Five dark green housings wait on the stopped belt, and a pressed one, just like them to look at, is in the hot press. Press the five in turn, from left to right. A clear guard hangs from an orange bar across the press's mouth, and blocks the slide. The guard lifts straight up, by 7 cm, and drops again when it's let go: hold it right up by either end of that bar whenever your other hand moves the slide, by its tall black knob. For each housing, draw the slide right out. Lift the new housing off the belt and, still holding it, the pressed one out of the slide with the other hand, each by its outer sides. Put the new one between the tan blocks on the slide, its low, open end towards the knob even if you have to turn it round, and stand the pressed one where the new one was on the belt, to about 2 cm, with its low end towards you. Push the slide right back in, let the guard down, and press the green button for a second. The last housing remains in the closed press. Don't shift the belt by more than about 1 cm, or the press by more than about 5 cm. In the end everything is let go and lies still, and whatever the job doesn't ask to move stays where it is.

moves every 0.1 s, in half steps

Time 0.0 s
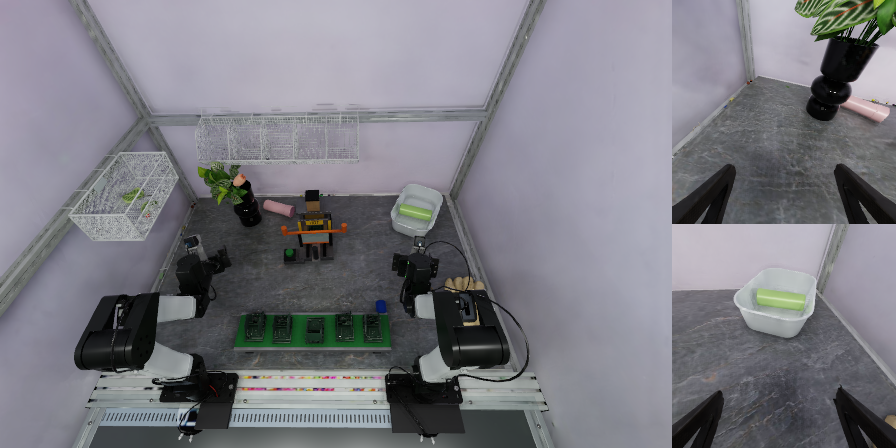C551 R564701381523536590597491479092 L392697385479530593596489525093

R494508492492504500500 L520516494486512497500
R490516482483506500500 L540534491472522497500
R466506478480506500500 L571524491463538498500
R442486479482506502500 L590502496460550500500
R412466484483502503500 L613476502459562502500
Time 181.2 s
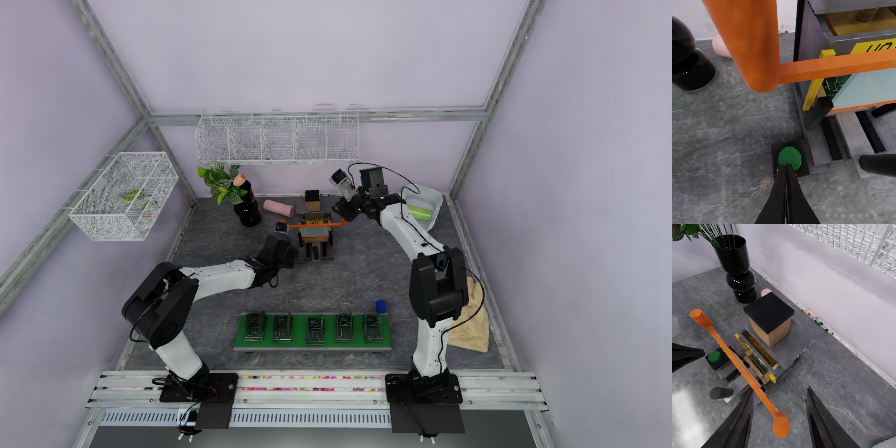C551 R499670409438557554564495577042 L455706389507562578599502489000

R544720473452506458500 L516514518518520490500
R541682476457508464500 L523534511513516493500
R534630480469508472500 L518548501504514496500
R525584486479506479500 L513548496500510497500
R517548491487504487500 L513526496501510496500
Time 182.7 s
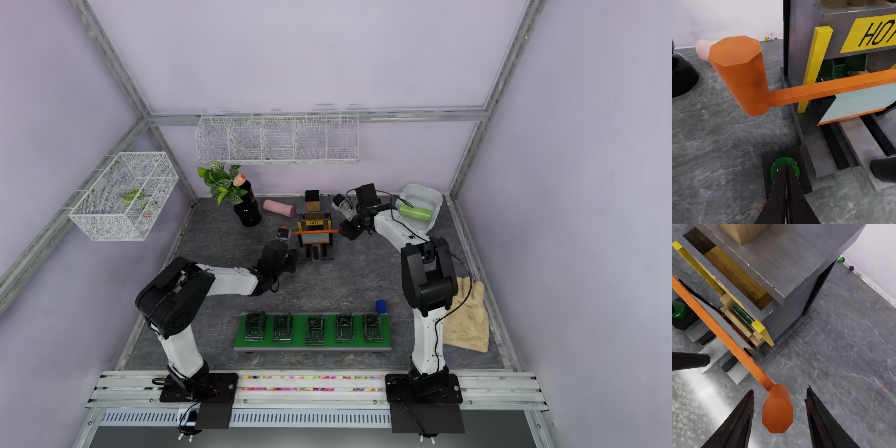C551 R504695405452577543566499575042 L457712391515555582598500482000

L498518490492502503500
L498518490492502503500
L500518489492502503500
L490508473485502507500
L481498459477500512500
L473454448476492516500
L463412447478482517500
L495390456486472511540
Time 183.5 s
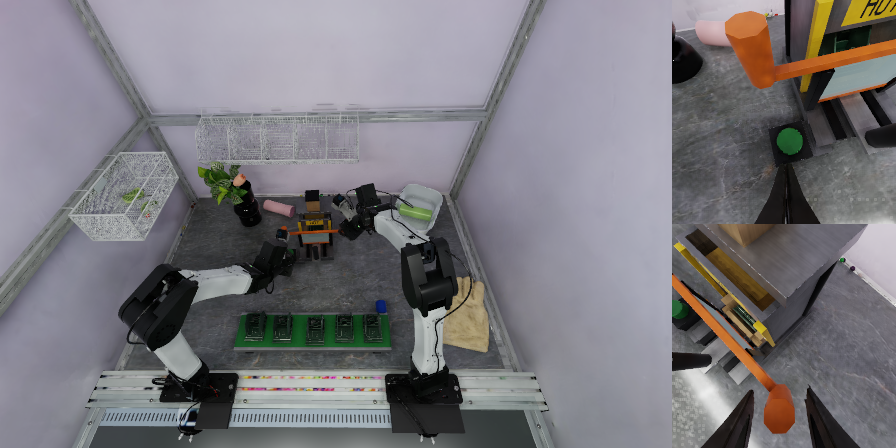C551 R504695405451576543566500575042 L454709383510568573598505482007

L532368476499462504540
R499498501501500499460 L576384485504458499540
R499498501501500499460 L590416482503454497522
R501500499499500499482 L593464488501456493514
R501500496499500499483 L590490491503460489500
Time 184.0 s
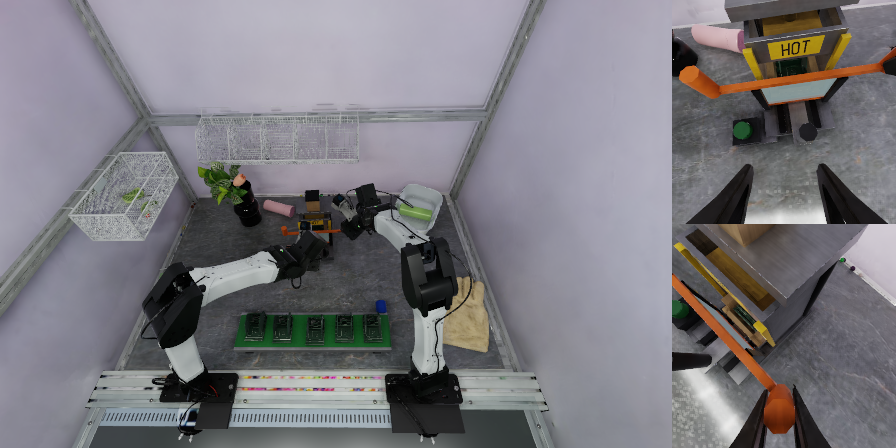C551 R504695405451576543566500575018 L476699378500573568600506494060

R504488490494500497483 L560498514510468487500
R505474483490500496483 L539494538517476486500
R505442483490500496490 L512492559520480486500
R505418483491500497490 L504488574522484486500
R504404490494500500490 L502478578524484487481
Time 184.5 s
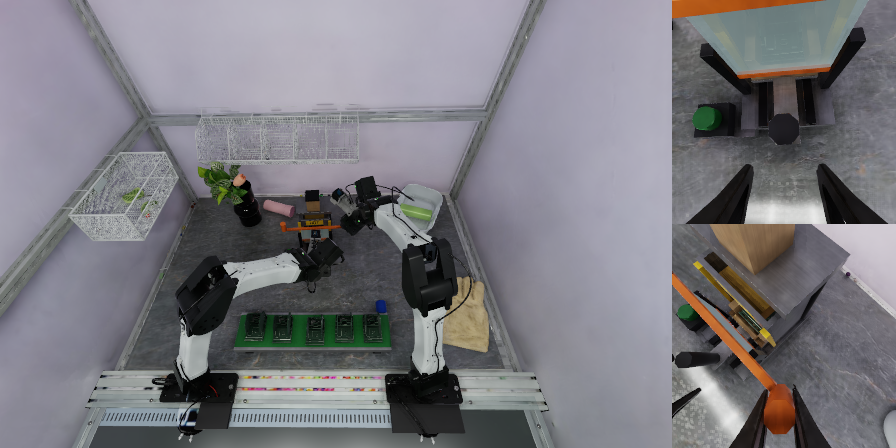C551 R504689405452578541565499576018 L481710378494577564600507500060

R500400497500500503490 L502472572523486488481
R496420499 L510460558523490488489
R494444500504500504490 L515448548523492488500
R496464501504500504490 L519440541524494487500
R497474503504500504490 L519438538524494487500
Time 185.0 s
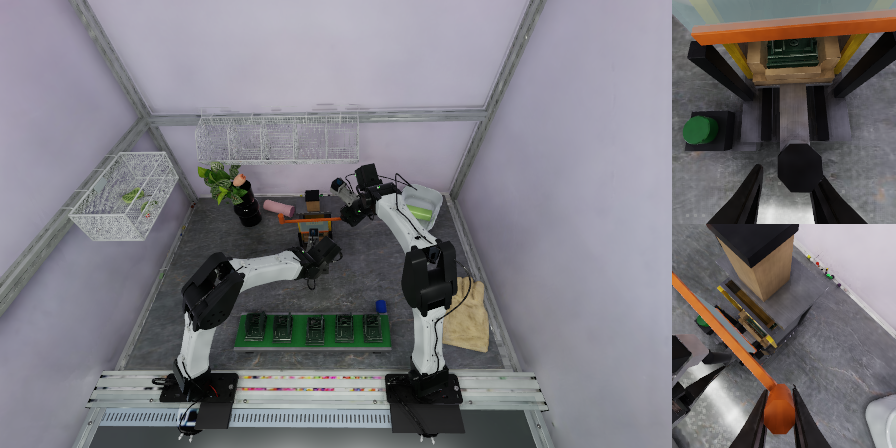C551 R504678405453578541565500576018 L479714383492577564600507504042

R497474503504500504490 L517440537523494488500
R496474501504500504490 L516440535523494488500
R494474503504500504490 L513444532520494491500
R494474503504500504490 L504458524517494494500
R497476503504500504490 L499470513511496497500
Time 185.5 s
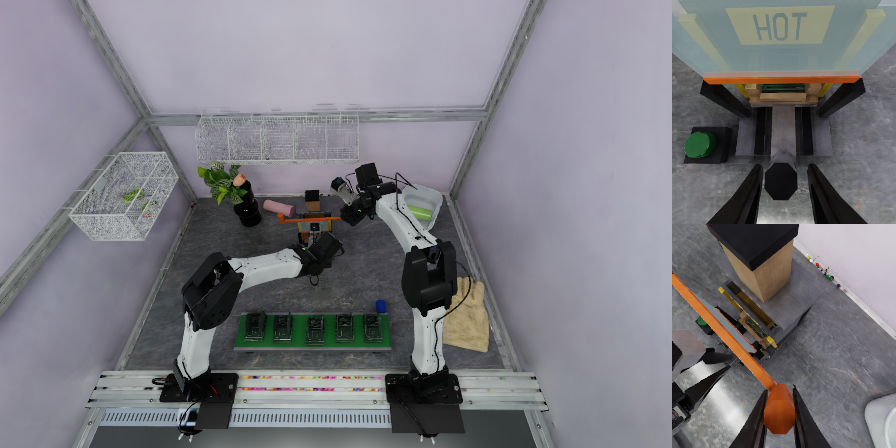C551 R504677405453578541565500576018 L482709387494571570600502506042

R497480503 L494482506506498500500
R496484501 L496488501
R494484503 L497490500
R496484501 L499490499
R497486503 L500492497
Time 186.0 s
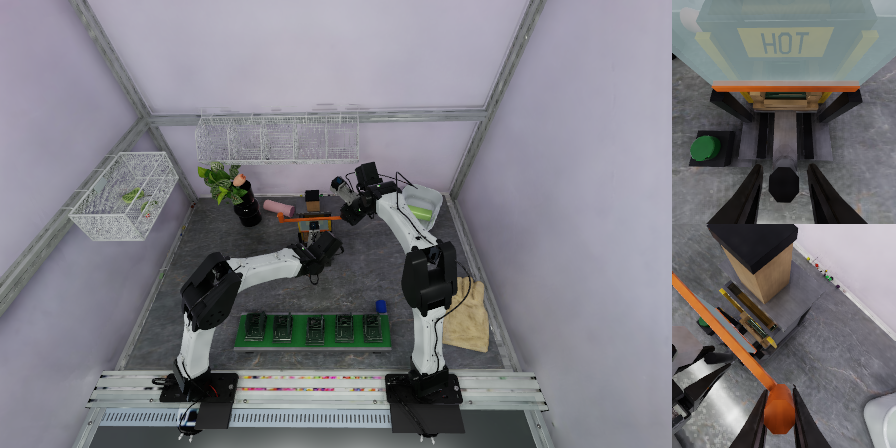C551 R504677405453578541565500576018 L481707388494570571600502507042

R497486503 L500496497
R496488501
R494488503 L500506497
R496488501 L499506496
R497488503 L500506497
R497488503 L500506497
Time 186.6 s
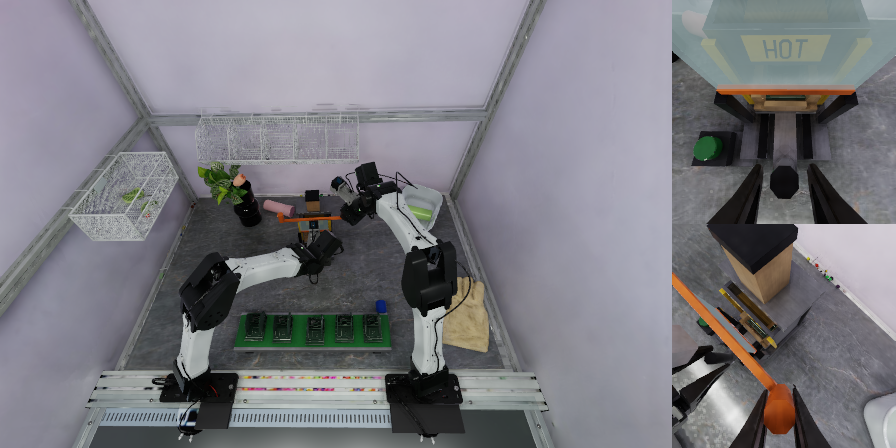C551 R504677405453578541565500576018 L481706388494570571600502507042

R496488501 L500504497
R496488501 L501504499
R496488501 L501504499
R497488503
R497488503
R497488503
R496490501
R496490501 L501502499499500499460
R496490501 L501502499499500499460
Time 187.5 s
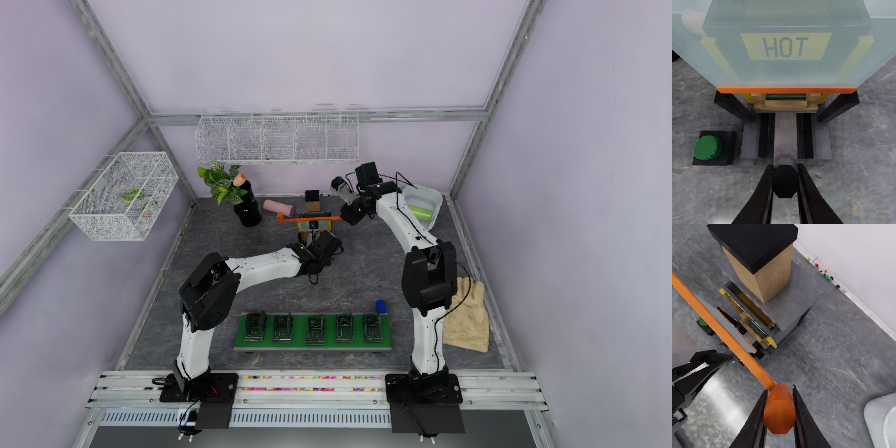C551 R504677405453578541565500576018 L481706388494570571600502507020

R496490501 L503504500499500499481
R497490503 L500504500500500500481
R497490503 L500502500500500500481
R497490503 L497502497
R497490503 L496502496500496500490
R497490503 L491502466
R497490503 L488502438501492501490
R496490501 L485504393501492504490
R497492503 L485504362500492506490
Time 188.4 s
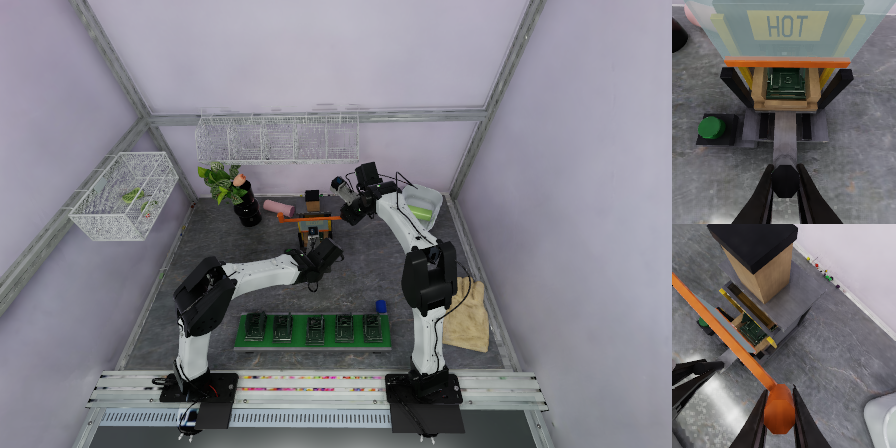C551 R504677405453578541565500576018 L481706379494570571600501507020

R497492503 L487504350499492507490
R497492503 L489502352499492507490
R497492503 L495502371500496506490
R496492501 L499500387501498504490
R497492503 L498498417
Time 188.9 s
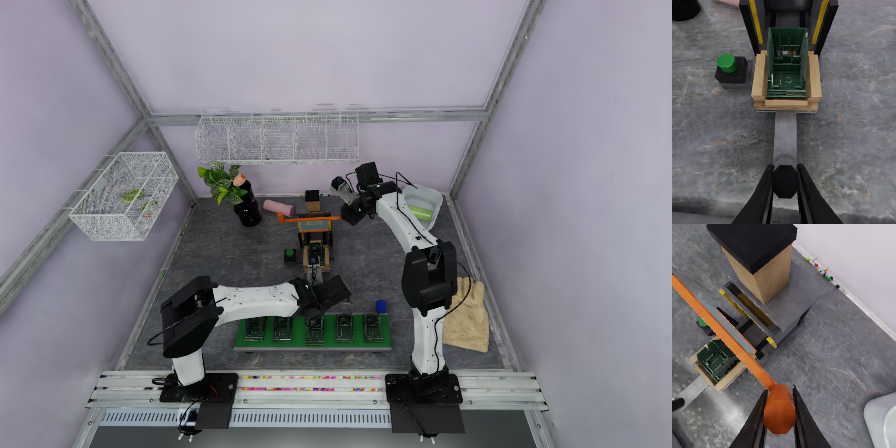C551 R504677405453578541565500576018 L483706354493570571600501508020

R497492503 L499498438
R499492501 L500498458503502503490
R497492500 L500498469
R497492500 L498498473
R499492501 L497498475
R499492504 L500498475
R496490507506500503490 L500498475
R493504513510500504490 L500496480503504503531
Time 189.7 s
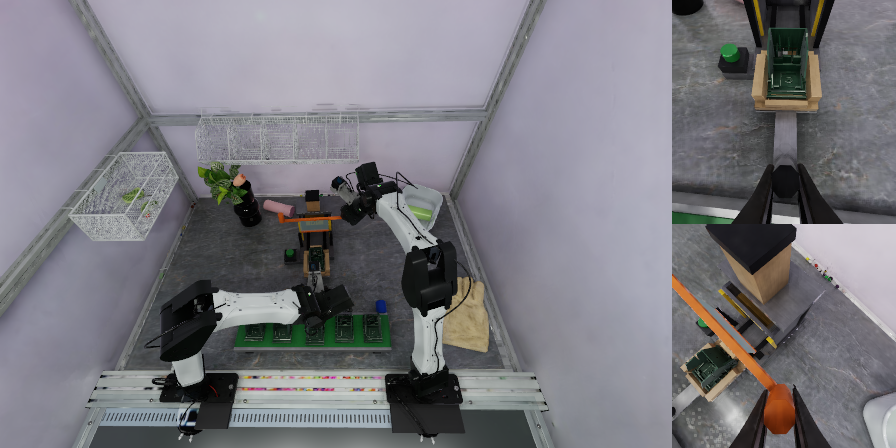C551 R504677406453578541565499576018 L483706350493570571600501509022

R492516520514500506490 L500498486503504503531
R493550518511500506490 L491492486501504507525
R495584517509500503490 L473486496500498511500
R499612510501500499490 L470458493500498511500
R500642503494500492490 L474430492502498510500
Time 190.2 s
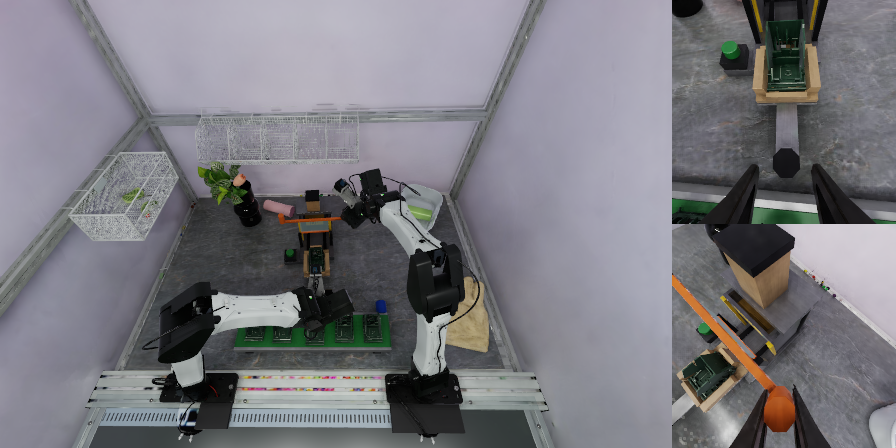C551 R504679406448571547565499576018 L483705347492571570600505506049

R503638500489500489490 L490410493504498501500
R503626497486500486490 L500406492504498496500
R503608497486500486490 L501434487500498500500
R504604496486500486490 L505458480497500506500
R504604496486500486525 L517476472493502507500
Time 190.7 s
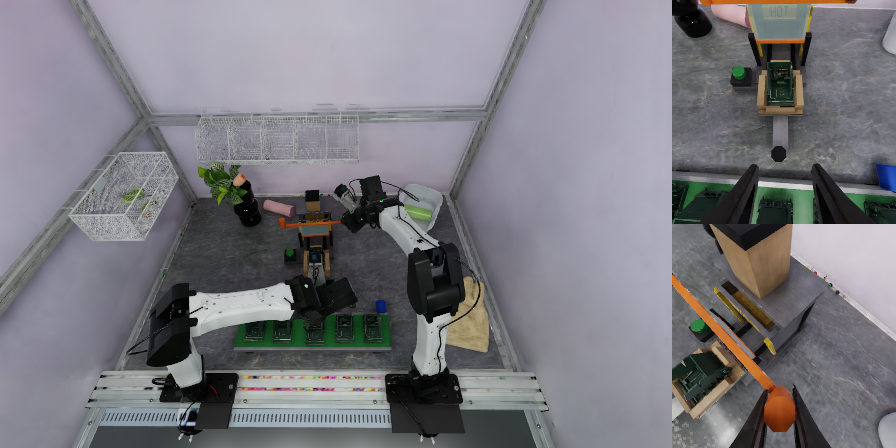C551 R504683406446570547565499576020 L486689346496571571600501506049

R504602496486500486525 L527488467489504509500
R510602487481500482520 L543500461486506509500
R534628463467504468500 L552510456482508510500
R552618447460506464500 L560518450482508510500
R564596437460506464500 L565522448482508510500
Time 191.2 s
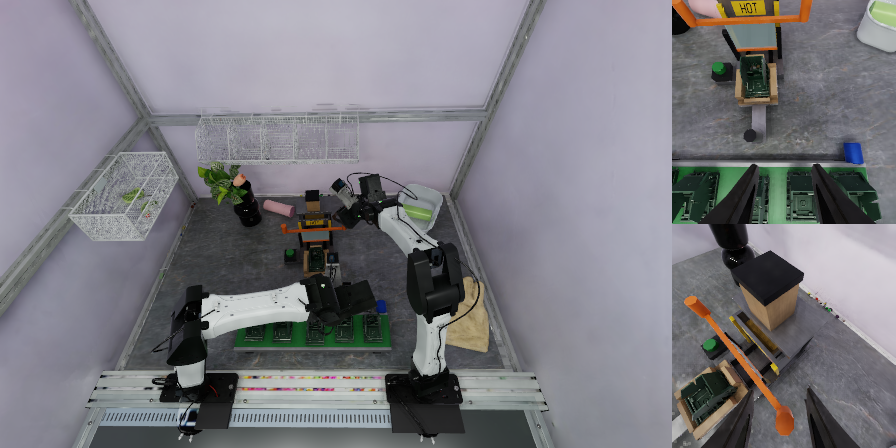C551 R499678408438561549562499578041 L499685340500575566600500499049

R585572416463506464500 L566526447480508512515
R599546399470504465500 L566530447480510512515
R623558377473504465500 L565534448480508512508
R634586363470504465500 L560540450480508512500
R639626353463504464500 L555546453483508511500
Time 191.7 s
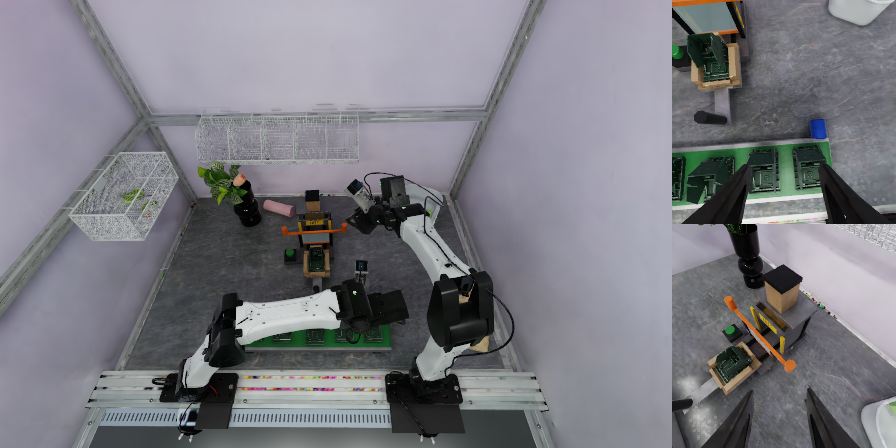C551 R512666392438558552562496578041 L516686332505581559600499492064

R636644350457504464500 L549550456485508513500
R623644366457504464500 L542550460487506510500
R612636380459506465500 L541548467489506509500
R585628410460506466500 L522546474492502509500
R564626429457506469500 L514542483494502509500
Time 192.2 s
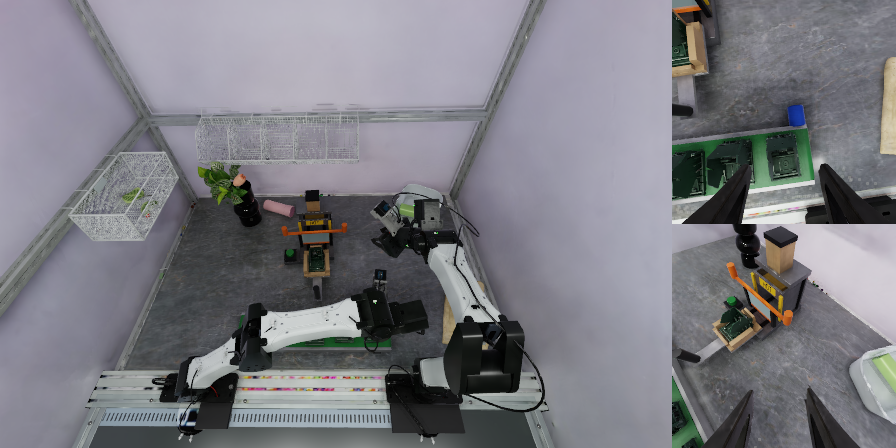C551 R529668377442560555565493576041 L526691327508584554599499487064

R546624444456504471500 L498538487496500510500
R539624449454504472500 L496532490497500509500
R538624450454504472500 L496530490497500509500
R538624450454506472500 L496530490499500507500
R538624450453506474500 L496530490499500507500
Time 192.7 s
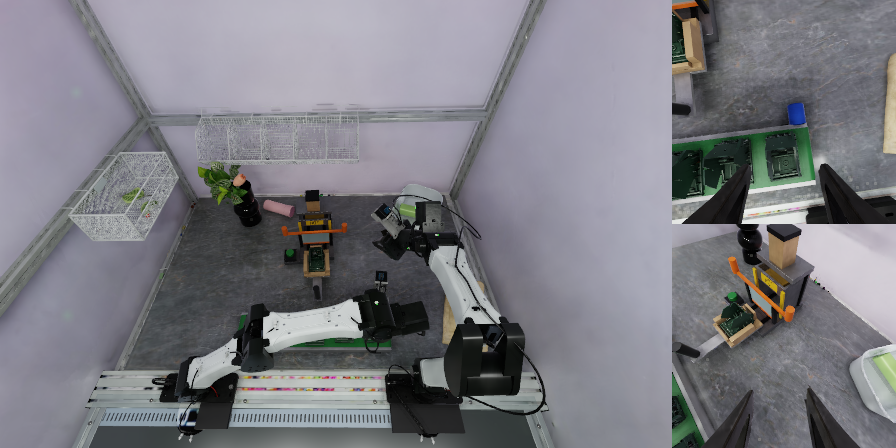C551 R529669376442560554563492577041 L526692326508584554599499487064

R536612454456506474500 L496528490499500507500
R534588463463508478500 L497522492497500506500
R528560469472508480500 L499518493
R524538473480508486500 L497518494
R517524480486506489500 L497516497
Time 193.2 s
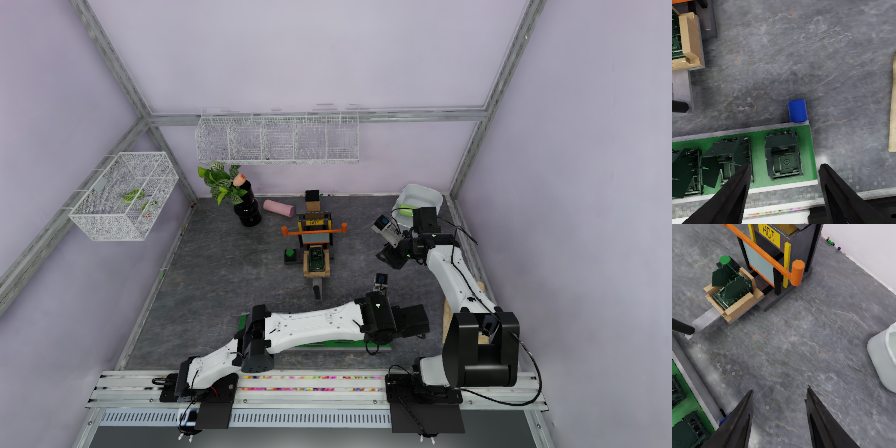C551 R533682372449573545564498577041 L526694325506585553599501487064

R511516486490504493500 L496512499
R506510491493502496500 L496508499
R501504496 L497502500
L497500500
R496498501
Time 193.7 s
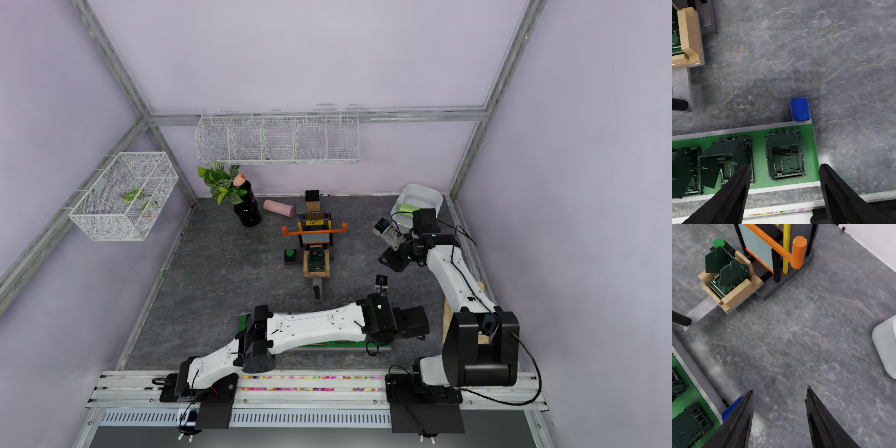C551 R534684370452577542565500576041 L526695325505585553599502487064

R497496503
R497496503
R497496503
R497496503
R497496503
R497496503
R497496503
R497496503
R499496504
R500496503
R499496501
R499496501
R499496501 L504506499
L506514497501498496500
L507530496
L507544493
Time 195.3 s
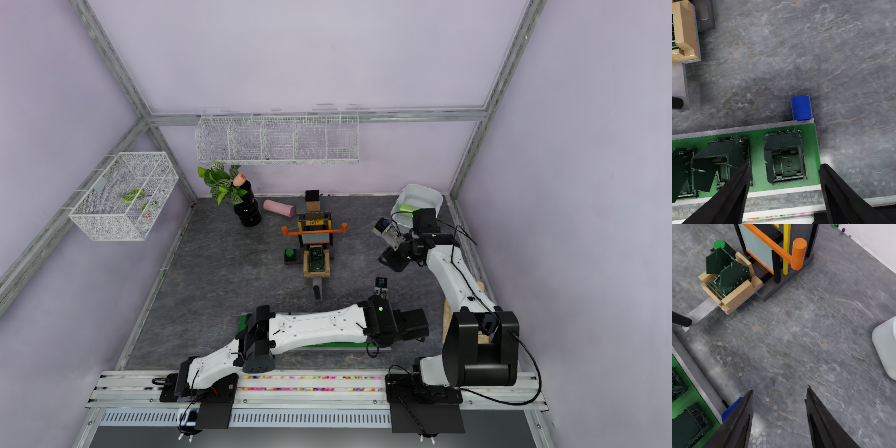C551 R534684370451576542565500576041 L526700325503585552599504488064

L506542494
L508536497501500493500
L507528501503500491500
L509514503501500490500
L507502501501500490500
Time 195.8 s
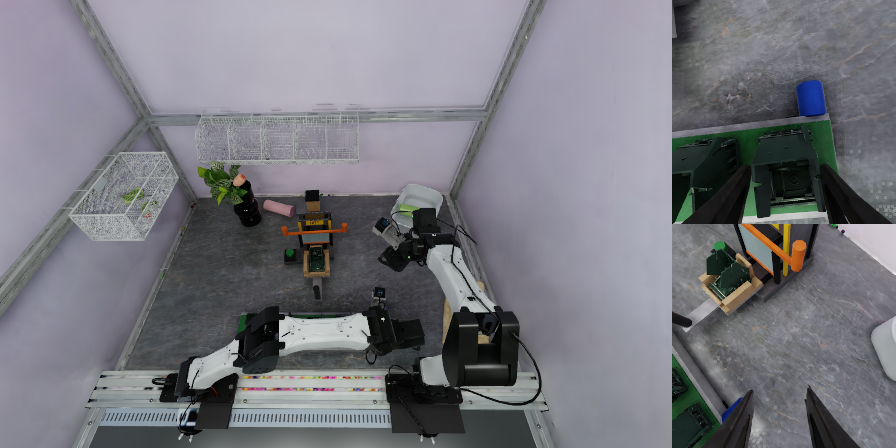C551 R534683370451576542565499576041 L525711324501585552599507488064

L507488501501500490500
L507480501503500491500
L504478501503500491500
L503478500501500493500
L501478501501500493500
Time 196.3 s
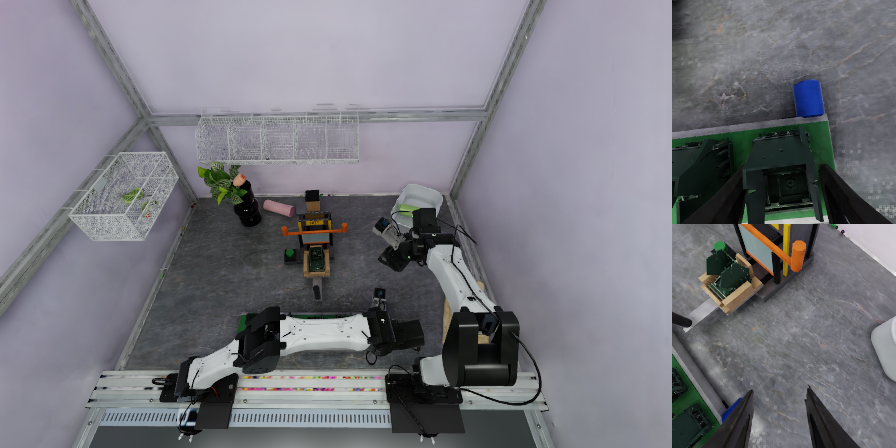C551 R534683370451576543565499576041 L526712324502585552599505488064

L500476500503500494500
L500476500503500494500
L501476501503500494500
L501482501
L501494501
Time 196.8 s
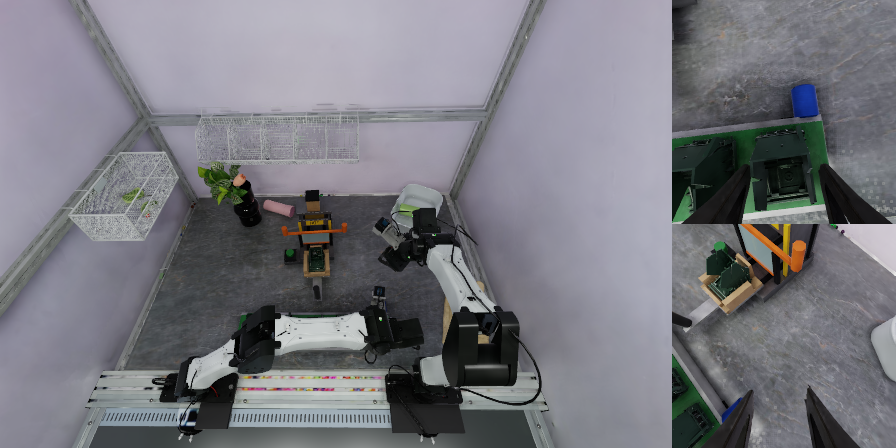C551 R534683370451576543565499576041 L526709324505585552599502488064

hold
L499506501
L499506501
L497506503
L497506503
L499506501
L499506501
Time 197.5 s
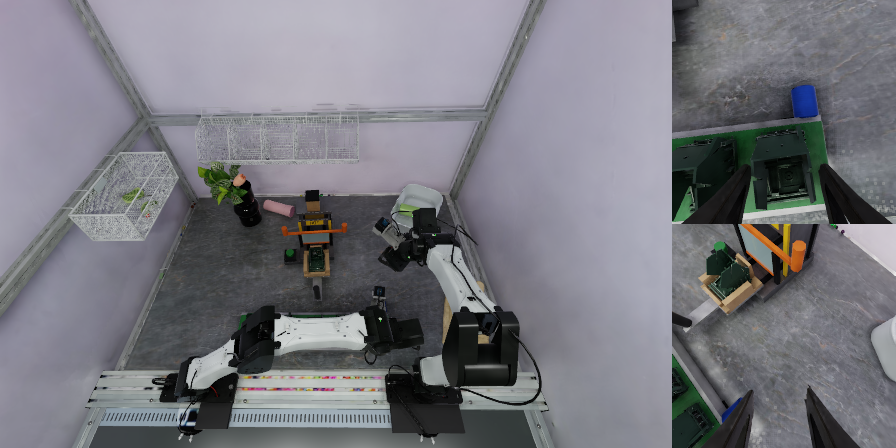C551 R534683370451576543565499576041 L526708324505585553599502488064

L499506501
L499506501
L500506500
L500506500
L500504500
L500504500
L500504500
L500504500
L500504500
L500504500499500501460
L500504500499500501460
L500504500499500501460
